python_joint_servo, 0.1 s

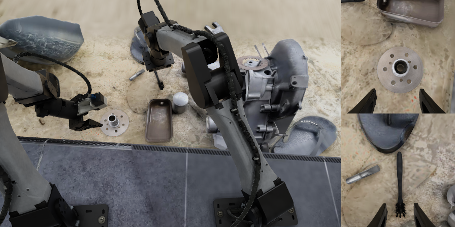R joints 25 159 127 -43 2 9, 517 3 73, 25 7 -97, 27 -96 0, 40. L joints 15 130 57 -21 38 97, 322 209 69, 11 -61 -78, -99 -16 -1, 62. Camera 5 -4 775, 41 -5 -91, -5 -100 3
right.servo_j([0.428, 2.769, 2.211, -0.757, 0.039, 0.157])
right.gripper.move(0.040)
left.servo_j([0.260, 2.274, 1.001, -0.372, 0.669, 1.701])
left.gripper.move(0.062)

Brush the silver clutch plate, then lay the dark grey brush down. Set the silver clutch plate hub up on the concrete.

right.gripper.move(0.039)
left.servo_j([0.260, 2.277, 1.006, -0.397, 0.676, 1.703])
left.gripper.move(0.061)
